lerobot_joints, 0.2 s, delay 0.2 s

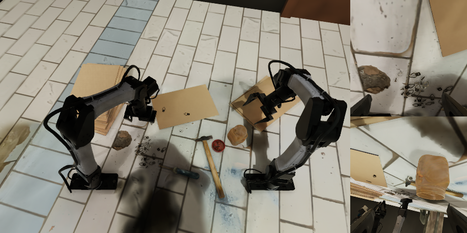R joints -6 100 77 -80 -34 49, 276 -314 142, -13 58 -80, -87 -45 -19, 91. L joints -37 105 81 -69 0 -29, 258 186 100, -4 3 -100, -13 -99 -3, 91. Camera -199 27 932, 50 0 -86, 0 -100 0
{"right_j1.pos": -6.2, "right_j2.pos": 100.3, "right_j3.pos": 76.6, "right_j4.pos": -79.9, "right_j5.pos": -34.0, "right_j6.pos": 49.3, "right_grip.pos": 100, "left_j1.pos": -36.9, "left_j2.pos": 105.3, "left_j3.pos": 81.0, "left_j4.pos": -69.1, "left_j5.pos": 0.4, "left_j6.pos": -29.1, "left_grip.pos": 99}

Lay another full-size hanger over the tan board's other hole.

{"right_j1.pos": -6.2, "right_j2.pos": 100.3, "right_j3.pos": 76.6, "right_j4.pos": -79.9, "right_j5.pos": -34.0, "right_j6.pos": 49.3, "right_grip.pos": 100, "left_j1.pos": -36.9, "left_j2.pos": 104.3, "left_j3.pos": 81.8, "left_j4.pos": -69.6, "left_j5.pos": 0.5, "left_j6.pos": -29.2, "left_grip.pos": 100}
